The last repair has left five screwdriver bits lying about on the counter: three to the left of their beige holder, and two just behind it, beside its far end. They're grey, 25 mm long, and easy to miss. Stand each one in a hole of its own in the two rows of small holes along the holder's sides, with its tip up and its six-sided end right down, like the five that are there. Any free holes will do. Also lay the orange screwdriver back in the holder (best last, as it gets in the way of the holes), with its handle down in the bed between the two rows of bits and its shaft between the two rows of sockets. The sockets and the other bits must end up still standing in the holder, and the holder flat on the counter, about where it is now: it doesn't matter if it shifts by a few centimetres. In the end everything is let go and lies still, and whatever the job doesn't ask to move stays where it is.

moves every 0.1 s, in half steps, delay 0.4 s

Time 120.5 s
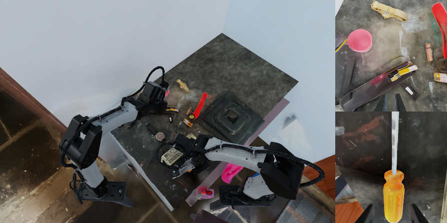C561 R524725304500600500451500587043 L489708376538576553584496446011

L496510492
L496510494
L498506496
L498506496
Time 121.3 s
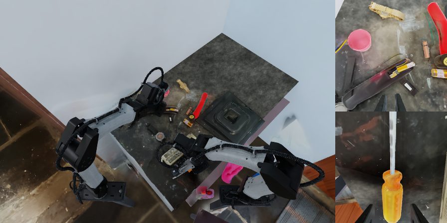C561 R524725305500600500452500587043 L489706374539576553582497443011

hold
R502506500
R504512500498500500500
R502520500
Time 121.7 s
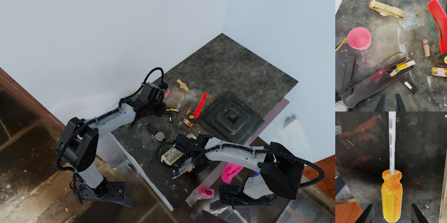C561 R524725305500600501452499587043 L488707374539576552582497443011

R498524502
R494526504
R492526504
R492522504
R490520505
R490516507
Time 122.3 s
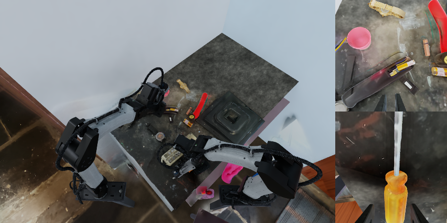C561 R526728304502600500451501587043 L488707374539576552582497443011

R490512507
R492508504
R494504504
R496502502
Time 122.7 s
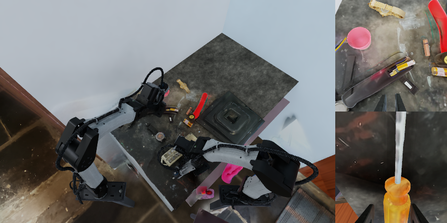C561 R526731304502600500451501587043 L488707374539576552582497443011

R496502502
R496502502
R496502502
hold
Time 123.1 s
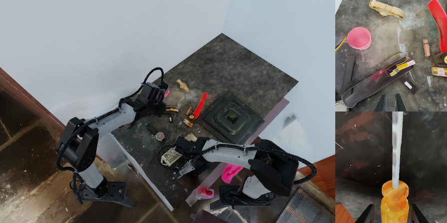C561 R525732304502600500451501587043 L488707374539576552582497443011

hold
hold
hold
R500500496498500500472
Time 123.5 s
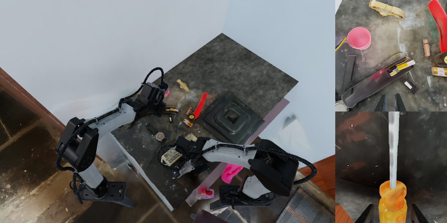C561 R525733305501600501452500587043 L488707374539576552582497443011

R500500496498500500472
R500500496498500500485
R500500498498500500485
R500500498498500500485
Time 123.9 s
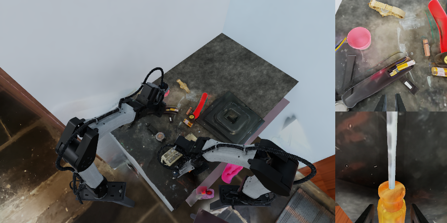C561 R525733305501600501451500587037 L488707374539576552582497443011

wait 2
R500496498
R500492498
R500482498
R500472498
R500458498
R498444498
R494436504
R494434506
R495420514
R496406524504496502490
